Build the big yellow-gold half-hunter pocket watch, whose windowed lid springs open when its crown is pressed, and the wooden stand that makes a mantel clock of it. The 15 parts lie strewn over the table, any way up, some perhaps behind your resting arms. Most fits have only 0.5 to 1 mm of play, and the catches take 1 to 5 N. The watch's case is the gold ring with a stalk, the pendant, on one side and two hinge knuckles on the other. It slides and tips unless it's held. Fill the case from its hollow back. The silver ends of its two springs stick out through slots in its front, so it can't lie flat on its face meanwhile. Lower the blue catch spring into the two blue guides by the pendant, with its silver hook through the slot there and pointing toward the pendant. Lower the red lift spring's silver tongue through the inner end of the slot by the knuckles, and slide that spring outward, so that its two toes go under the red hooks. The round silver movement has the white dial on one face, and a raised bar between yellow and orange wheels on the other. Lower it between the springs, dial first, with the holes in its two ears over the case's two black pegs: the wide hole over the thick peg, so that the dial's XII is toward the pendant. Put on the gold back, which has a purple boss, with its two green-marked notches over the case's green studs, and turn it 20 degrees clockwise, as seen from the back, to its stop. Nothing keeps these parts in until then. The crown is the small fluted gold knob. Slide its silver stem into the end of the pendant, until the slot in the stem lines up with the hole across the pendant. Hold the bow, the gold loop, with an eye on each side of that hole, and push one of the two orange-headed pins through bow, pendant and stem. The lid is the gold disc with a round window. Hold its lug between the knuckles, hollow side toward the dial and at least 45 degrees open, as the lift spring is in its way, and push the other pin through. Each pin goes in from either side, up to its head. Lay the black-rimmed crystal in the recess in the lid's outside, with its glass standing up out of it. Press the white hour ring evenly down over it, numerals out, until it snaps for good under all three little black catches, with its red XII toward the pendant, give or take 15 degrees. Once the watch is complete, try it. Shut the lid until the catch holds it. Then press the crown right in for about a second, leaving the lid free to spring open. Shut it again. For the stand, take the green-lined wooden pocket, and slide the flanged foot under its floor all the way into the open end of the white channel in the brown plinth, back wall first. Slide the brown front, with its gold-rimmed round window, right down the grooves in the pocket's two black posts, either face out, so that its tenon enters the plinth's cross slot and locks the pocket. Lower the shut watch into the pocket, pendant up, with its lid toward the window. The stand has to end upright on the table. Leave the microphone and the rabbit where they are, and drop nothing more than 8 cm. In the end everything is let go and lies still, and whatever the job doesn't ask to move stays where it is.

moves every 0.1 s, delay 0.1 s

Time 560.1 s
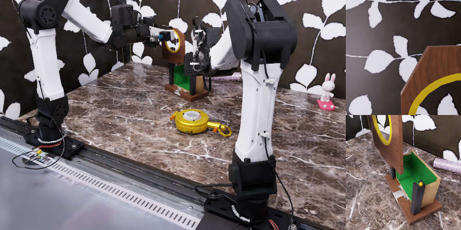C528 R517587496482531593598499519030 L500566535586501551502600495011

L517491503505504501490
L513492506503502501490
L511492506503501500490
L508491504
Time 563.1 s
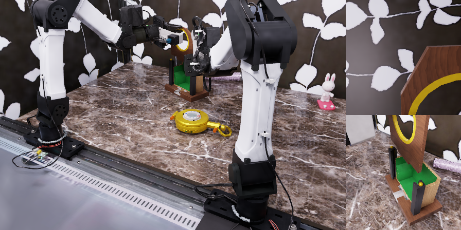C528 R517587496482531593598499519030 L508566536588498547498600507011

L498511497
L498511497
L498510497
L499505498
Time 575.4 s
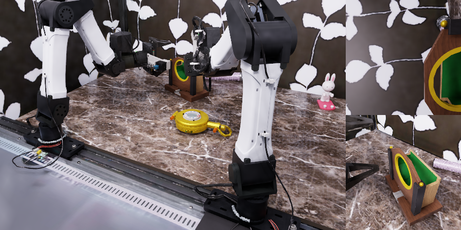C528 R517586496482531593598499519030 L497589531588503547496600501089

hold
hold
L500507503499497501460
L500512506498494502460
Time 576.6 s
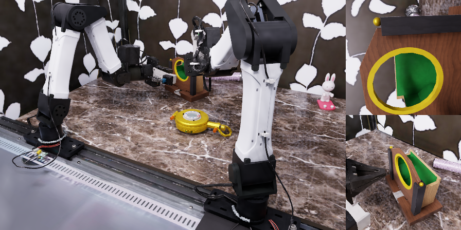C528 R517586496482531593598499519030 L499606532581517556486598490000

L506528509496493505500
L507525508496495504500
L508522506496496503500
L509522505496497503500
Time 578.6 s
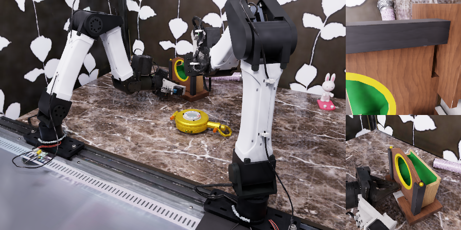C528 R517586496482531593598499519030 L505620536575527560480596483000

hold
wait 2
L501500500
L502500501
L503500503
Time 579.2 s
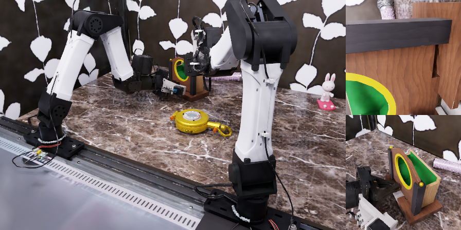C528 R517586496482531593598499519030 L505620537575527560480596483000

L504500503
L504500503
L504500502
L504500502
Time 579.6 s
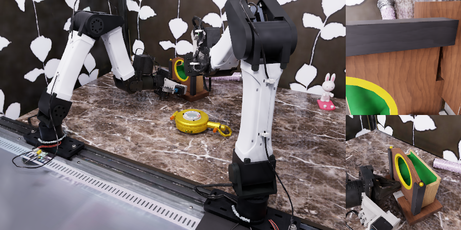C528 R517586496482531593598499519030 L507620538575526560480596483000

L504500502
L503499502
L503498501
L502497501
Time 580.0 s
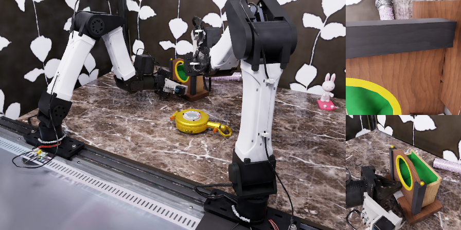C528 R517586496482531593598499519030 L507621538575527560479596482000

L502497501
L502497501
L502497501
L502497501
L501497500
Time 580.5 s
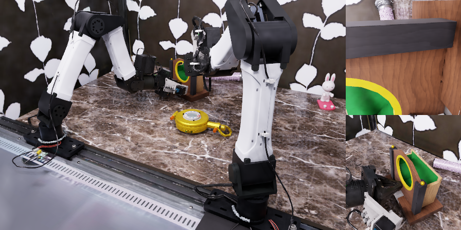C528 R517586496482531593598499519030 L507621539575528560479596482000

L501498500
L501498500
L500498500
L500498500
L500498500
L501498500
L500498500
L500498500
L500498500
L501498500
L500498500
L500498500
L500498500
L500498500
L500498500
L500498500
L500498500
L494493497
L487489493
L481485488
L478482484
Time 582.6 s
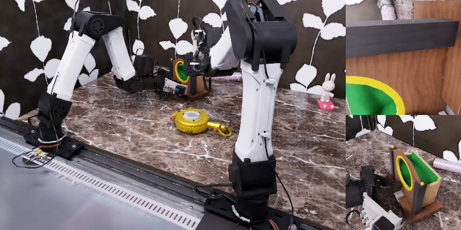C528 R517586496482531593598499519030 L506620537575526561480596483000

L479479484
L478482484
L482492489
L487500493498500503500
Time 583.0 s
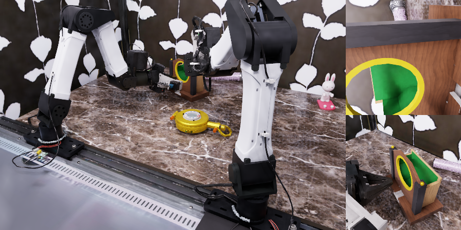C528 R517586496482531593598499519030 L502612533576523561482597485000

L491506497497499503500
L491508497497499503500
L491508497497499504500
L491508497497499504500
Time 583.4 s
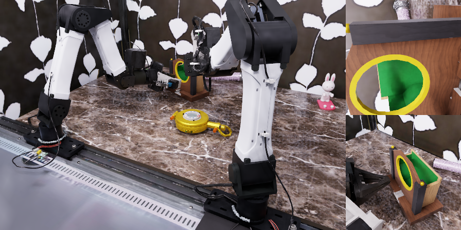C528 R517586496482531593598499519030 L501611532576522561483597486000

L493506499497499503500
L495504500
L497503500
L498504499
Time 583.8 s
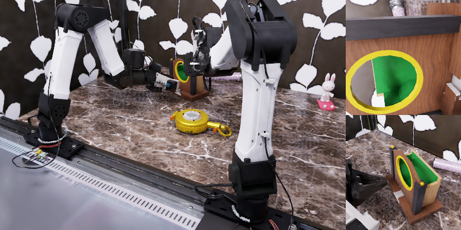C528 R517586496482531593598499519030 L499612532575525561481597484000

L499503499
hold
hold
hold
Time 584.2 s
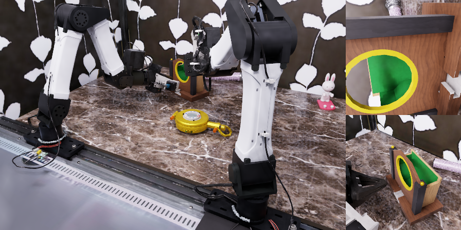C528 R517586496482531593598499519030 L499613531575527561480596483000

hold
R499506497496498498500 L495505498496498502500
R498513493492495496500 L490510495492496504500
R497518490489493494500 L485514492488494506500
R496519488488491492500 L484517491485493507500
R499515486488489491500 L477514483482492508500
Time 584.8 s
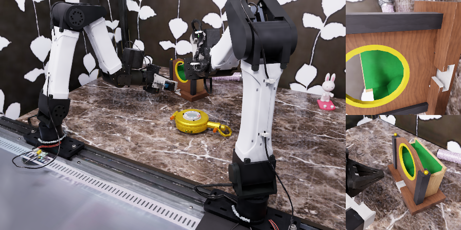C528 R517591494480539590597497522030 L496614530572533561477594476000

R503512484487487489500 L471511475479490509500
R504507485489489491500 L472509475482491508500
R504508484488488490500 L471507474481491508536
R502511481487487489500 L469511471479490509536
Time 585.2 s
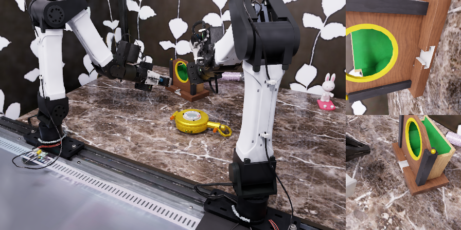C528 R518595490477551583595492532030 L488612525564545562476589461006

R502511483488488490500 L470514472480491510523
R504512481487488490507 L469510471480491509500
R504512480486487490507 L466510469478490510500
R504509483488488491500 L470511472480491509500
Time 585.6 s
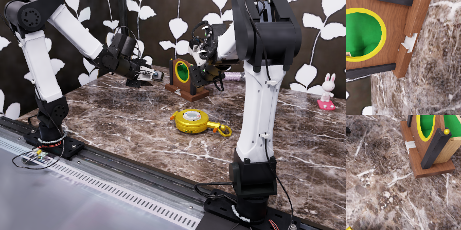C528 R520599486474562574590487542034 L479610518557557559475580446035

R504511482487487490500 L469506471480491509500
R504514479485486490500 L468503471479490509500
R503514481486488491500 L474500476483491508500
R504518480484488491500 L473493476483491507500
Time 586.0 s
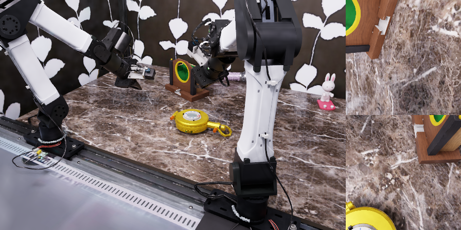C528 R522599483474571565584483552036 L470610510547570553476568431035

R505524478482487489500 L470493473481490507500
R504524480483489491500 L474495476483491506500
R506525478482488490500 L472493474482491506500
R507525477481488489500 L469493472480490507500
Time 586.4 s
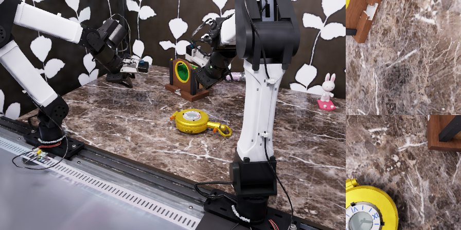C528 R523602479475580554576482562036 L462605504540579547480558421035

R507521481484490491500 L475494476483492506500
R508522479483489490500 L474491472482492506500
R509523476481488488500 L471491468479492506500
R508521479483490490500 L476493473482493505500
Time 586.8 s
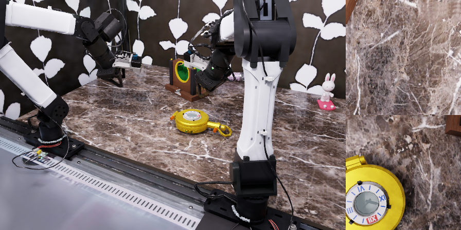C528 R525605475477588542568483571036 L454602498532586539485545412035

R508521478483490489500 L476491472482493505500
R508521477483490489500 L477493471482494505500
R507519479483490489500 L477491473482494505500
R506517482486492492500 L484492478486495503500
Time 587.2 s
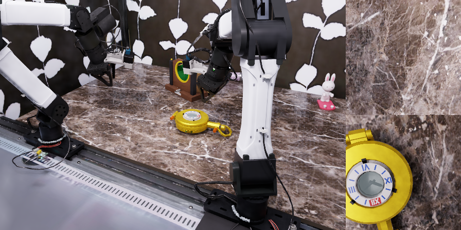C528 R527608472483594531560485578036 L447599492525592529491532406035

R506518479484491491500 L491491487491497501500
R506518478484490491500 L496490494495497499500
R505518479483490490500 L499487501498497498500
R503516480485492492500 L501488502499498497500
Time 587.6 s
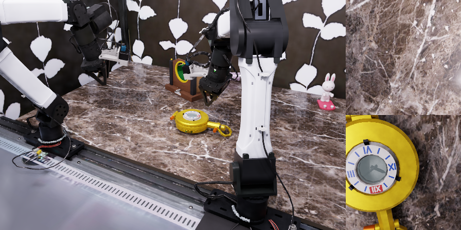C528 R529610470488597522554487583036 L443597490522594524495526404035

R501516481486492493500 L502491500
R501516482486492493500 L502495498
R500517483485491493500 L503496497
R500518483485491493500 L503496497
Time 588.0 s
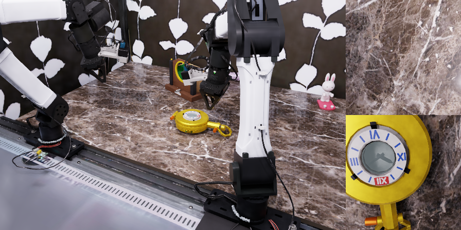C528 R530613469493599515549490587036 L443596491523594525497527404035

R500517482485491493500 L503496497
R500514483487493494500 L503496498
R500510485489495496500 L502498498
R499508486490496497500
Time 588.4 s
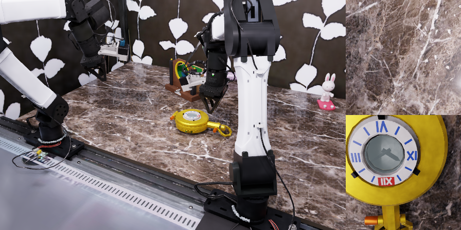C528 R531615468498600508543494590036 L443594490524594525497526404035

R499507486491497498500 L500502499
R499508486491497498500
R498509486491498498500
R498508488493498499500
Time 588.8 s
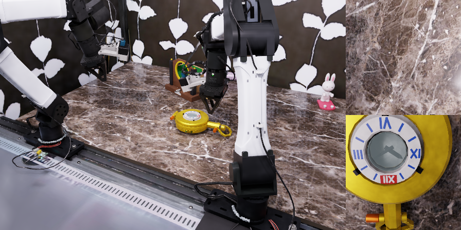C528 R531616467499600506542495591036 L443594490524594523497525403035

R499505491495499499500
R500501495
R501500497
hold
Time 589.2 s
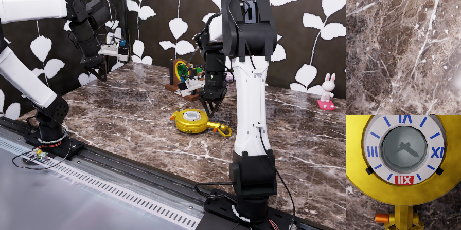C528 R530617464500600500541500591036 L443594490524594523497525403035

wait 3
R499503504502500500500
R499506507503500501500
R499510506
R500515504
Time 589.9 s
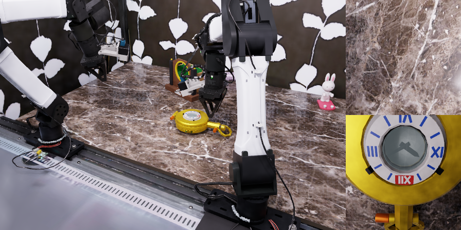C528 R530617465500600501541499591036 L444594490524594523497525403035

R500518500500500500500
R500519498
R500517499
R500515499
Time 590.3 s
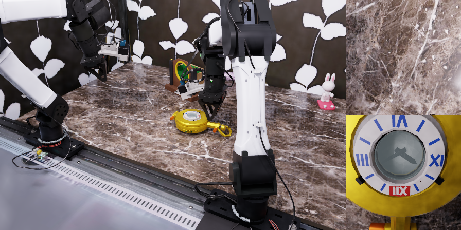C528 R530621465500600501541499591036 L444594490524594523497525403035

R500514499
R500514499
R500515498
R500516498499500500500
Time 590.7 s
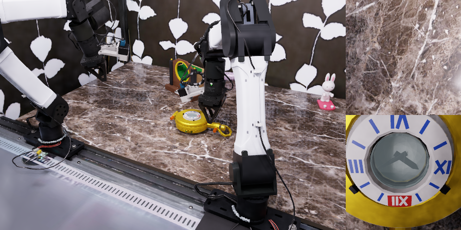C528 R530623465500600502541499591036 L444594490524594523497525403035

R500515497
R500512497
R500509497
R500507498
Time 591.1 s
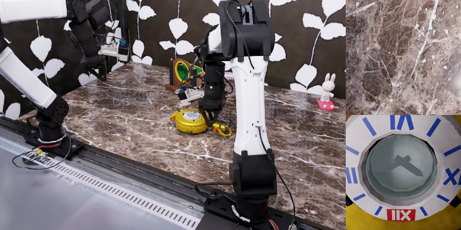C528 R530626465500600501541499591036 L444594490524594523497525403035

R500506498
R500506497
R500506497
R500505498
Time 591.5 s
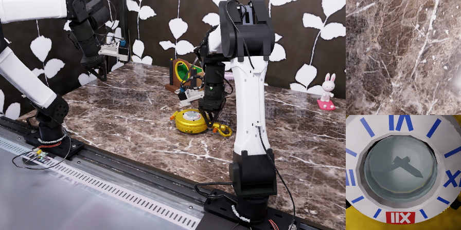C528 R530627465500600501541499591036 L444594490524594523497525403035

R500503499
hold
hold
hold
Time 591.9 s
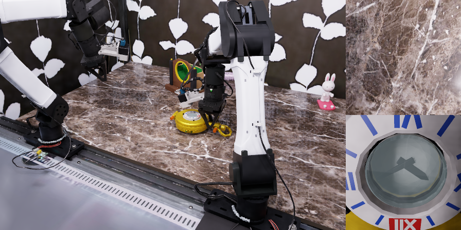C528 R530628464500600501541499591036 L444594490524594523497525403035

hold
R500500500499500500472
R500500500499500500472
R500500500499500500486
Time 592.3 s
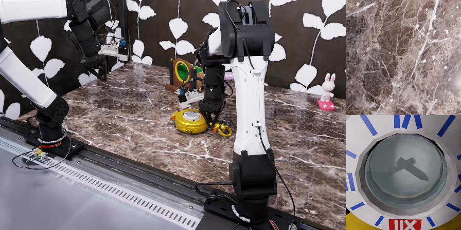C528 R530628464500600501541499591022 L444594490524594523497525403035

R500500500499500500489
R500500500499500500489
R500500500499500500489
hold
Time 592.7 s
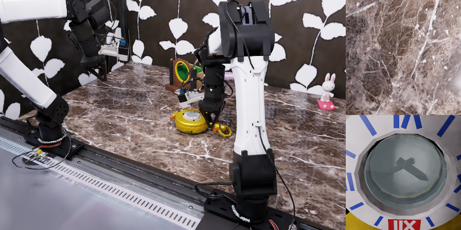C528 R531628464500600501541499591021 L444594490524594523497525403035

hold
hold
hold
R493499499499503500490
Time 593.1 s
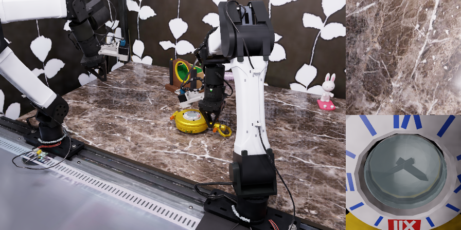C528 R531628464500600500541500591021 L444594490524594523497525403035

R487498497498506500490
R474497501498507500490
R461496505499507501490
R453496507500505502490
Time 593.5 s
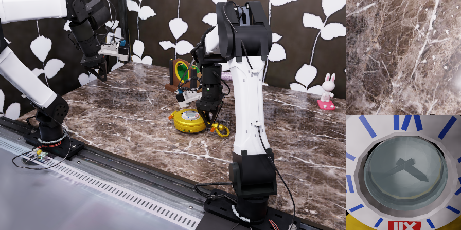C528 R528628465502600498544501590021 L444594490524594523497525403035

R450496507501505503490
R452495506501506503490
R454495507501507503490
R464495507501507504490
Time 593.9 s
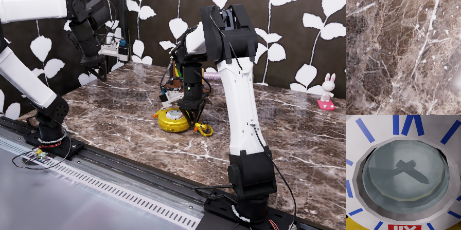C528 R514628466504600497545501589021 L444594490524594523497525403035

R468496507502505505490
R472497508503504505490
R471497509503503505490
R470498509504502506490
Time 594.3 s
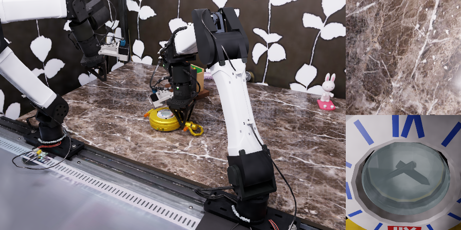C528 R508628467505600496548501588021 L444594490524594523497525403035

R472498509504502506490
R475498508504502506490
R476498510504502506490
R476499510504502506490
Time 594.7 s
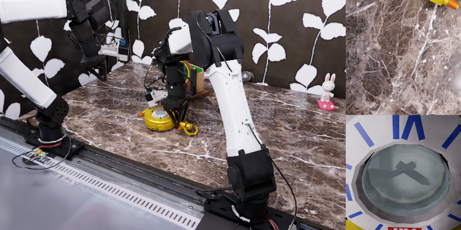C528 R504628468505600496548501588021 L444594490524594523497525403035

R475499510504501506490
R476499510504501506490
R478499509504501506490
R481499508504502507490
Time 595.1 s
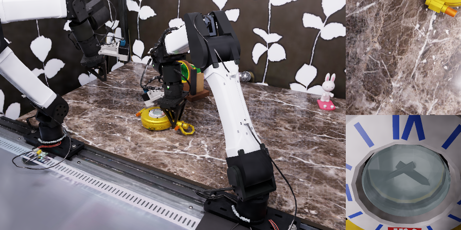C528 R501628469506600496547501588021 L444594490524594523497525403035

R483499508504502507490
R484499508504502506490
R484499508504501506490
R484499508504501506490
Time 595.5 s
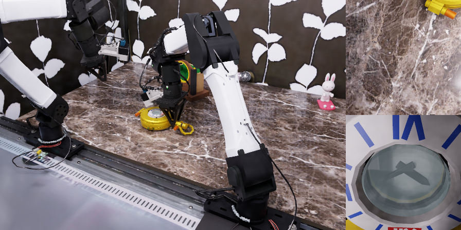C528 R500628469506600496548501588021 L444594490524594523497525403035

R485499507504501506490
R487499507504501506490
R490499506503500505490
R496498504502500503490
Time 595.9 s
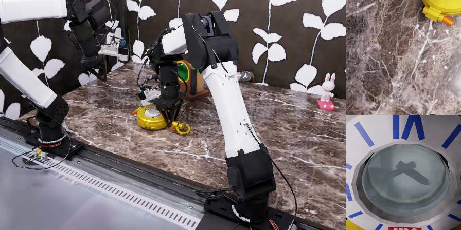C528 R497628470502600498548501588021 L444594490524594523497525403035

R502498501
R504497500
R505497499
R506497499
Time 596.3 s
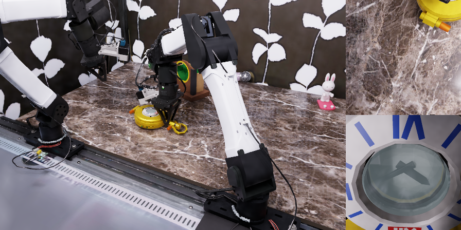C528 R495628470499600499548501588021 L444594490524594523497525403035

R505497499
R505497499
R505497499
R505497499
R504498499
R503497499
R503498499
R502498499
R502497499
R502498499
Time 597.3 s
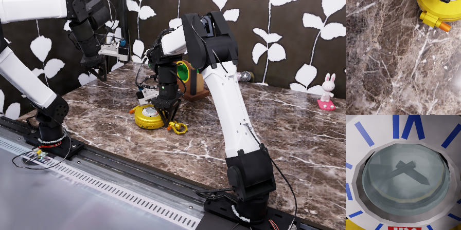C528 R495629470499600500548501588021 L444594490524594523497525403035

R502498499
R502498499500500499514
R502498499500500499512
R502498499500500499509
R502501498
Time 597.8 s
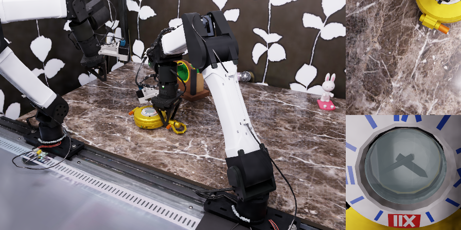C528 R495628471498600501548500588032 L444594490524594523497525403035

R503502498
R503502498
R502502499
R502502499
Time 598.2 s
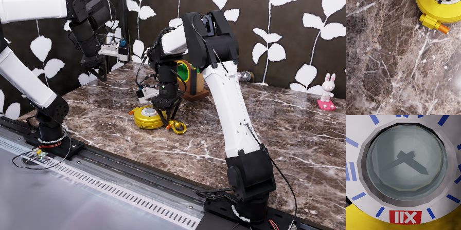C528 R495627470499600500548500588032 L444594490524594523497525403035

R501501500
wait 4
R500499501
R500498501
R500494501501500500500
R500490501502500501500
R500484501504500501500
R500478501505500502500
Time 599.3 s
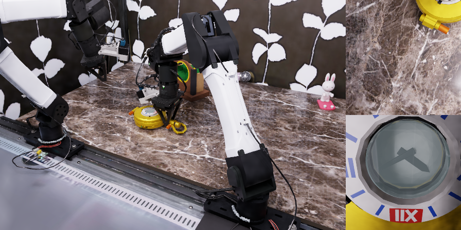C528 R496627470500600500548500588032 L444594490524594523497525403035

R499472511509498509500
R499471520511496515500
R508473527512497520500
R514474532513498522500
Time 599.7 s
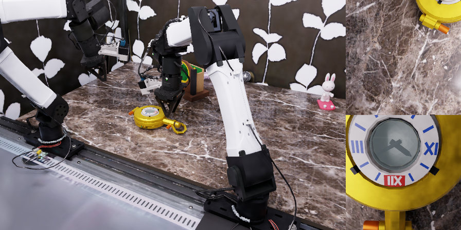C528 R497620473493599507547497588032 L444594490524594523497525403035

R511480526511498519500
R509478527512498520500 L507503499499499502500
R507476528513497521500 L514505498498498503500
R503478524511497519500 L514505498498497503500
